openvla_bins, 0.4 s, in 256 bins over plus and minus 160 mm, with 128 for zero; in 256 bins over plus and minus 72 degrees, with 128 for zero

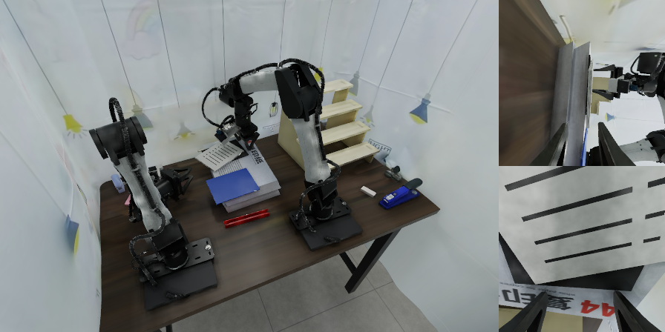R -21 -92 970, 3 72 69, -57 -56 60, 69. L -210 27 859, 60 -46 66, 5 -80 -60, 33. Camera 678, -1 -73 -68

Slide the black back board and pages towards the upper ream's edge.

108 131 125 128 127 127 191 128 128 128 128 128 128 88
